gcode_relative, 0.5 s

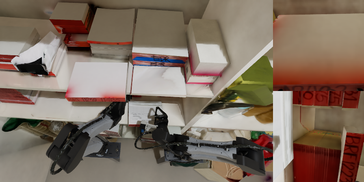R 192 -74 121, 94 19 -27, 26 7 96, 83. L 335 134 155, 96 2 -29, 2 -100 0, 78. Camera -96 39 887, 48 1 -87, 5 -100 1

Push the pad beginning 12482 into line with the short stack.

T1 G91 G1 X0.0 Y0.0 Z0.0 A0.0 B0.0 C0.0 S83.5
T2 G91 G1 X-6.2 Y1.1 Z-11.4 A0.9 B2.1 C0.0 S78.3
